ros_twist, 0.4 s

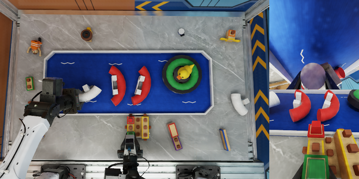R 174 1 53, 84 0 -54, 1 -100 2, 31. L 340 220 62, 21 -33 -92, 98 10 19, 41. Camera 301 -10 860, 10 -1 -100, 1 -100 1

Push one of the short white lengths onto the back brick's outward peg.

right_twist: {linear: {x: 0.104, y: -0.013, z: 0.114}, angular: {x: -0.01, y: 0.55, z: 0.53}}
right_gripper: {position: 0.000}
left_twist: {linear: {x: -0.038, y: -0.141, z: 0.099}, angular: {x: -0.01, y: -0.27, z: -1.34}}
left_gripper: {position: 0.000}
